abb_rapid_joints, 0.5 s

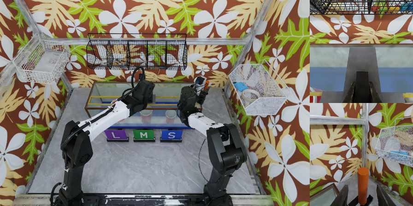R joints 16 103 65 37 59 1, 493 -315 279, 73 -69 -1, -69 -73 1, 43. L joints -40 119 108 -25 -34 -22, 495 5 245, 86 -1 -50, -1 -100 -1, 16. Camera -118 -54 895, 63 0 -77, -1 -100 0
T_ROB_R: MoveAbsJ [16.0,102.7,65.2,37.0,59.3,0.7], vmax, fine, tool0;
T_ROB_R: g_MoveTo 43.3;
T_ROB_L: MoveAbsJ [-40.2,119.2,107.6,-25.5,-34.3,-21.9], vmax, fine, tool0;
T_ROB_L: g_MoveTo 16.0;

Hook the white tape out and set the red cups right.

T_ROB_R: MoveAbsJ [20.5,98.5,60.1,38.7,63.6,0.8], vmax, fine, tool0;
T_ROB_R: g_MoveTo 44.3;
T_ROB_L: MoveAbsJ [-40.1,118.9,105.9,-23.8,-34.0,-21.9], vmax, fine, tool0;
T_ROB_L: g_MoveTo 0.0;
